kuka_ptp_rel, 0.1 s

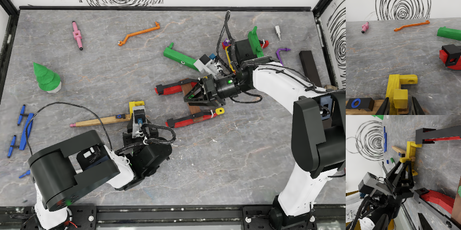R joints 15 112 72 -40 -64 9, 321 -60 119, -16 89 -43, 11 -41 -90, 35. L joints -59 115 31 47 -64 -29, 302 97 39, 95 17 -27, 15 -98 -9, 25. Camera -7 5 853, 36 -2 -93, -1 -100 2

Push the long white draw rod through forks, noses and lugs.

R: GRIP(35.8)
L: PTP_REL {A1 -2.15, A2 -2.25, A3 0.40, A4 -7.00, A5 -0.81, A6 -2.83}
L: GRIP(25.0)
